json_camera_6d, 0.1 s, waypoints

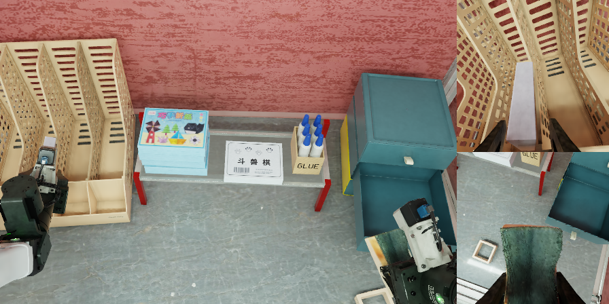R 264 180 666, -19 4 98, 95 -23 20, 47. L -396 48 948, -19 -54 82, 93 16 32, 48. Camera 925, 2 -58 -82
{"right": {"position": [0.264, 0.180, 0.666], "rotation": [-0.237, -0.971, -0.009, 0.952, -0.234, 0.196], "gripper": 0.047}, "left": {"position": [-0.396, 0.048, 0.948], "rotation": [0.304, -0.829, -0.470, 0.933, 0.158, 0.325], "gripper": 0.048}}

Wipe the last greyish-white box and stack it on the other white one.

{"right": {"position": [0.264, 0.180, 0.666], "rotation": [-0.244, -0.970, -0.005, 0.951, -0.240, 0.196], "gripper": 0.042}, "left": {"position": [-0.396, 0.032, 0.948], "rotation": [0.326, -0.797, -0.509, 0.928, 0.167, 0.332], "gripper": 0.000}}
